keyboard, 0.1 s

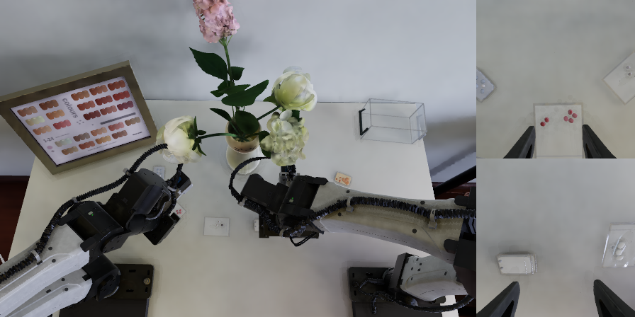R 105 747 139, 3 100 6, 100 -3 -1, 73. L -156 749 167, 28 91 30, 72 0 -69, 48. Camera 791, 0 93 37, 100 0 0

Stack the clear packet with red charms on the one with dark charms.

R> d15 f2 i1 q1 L> d23 r6 s5 i1 e8 l1 x10
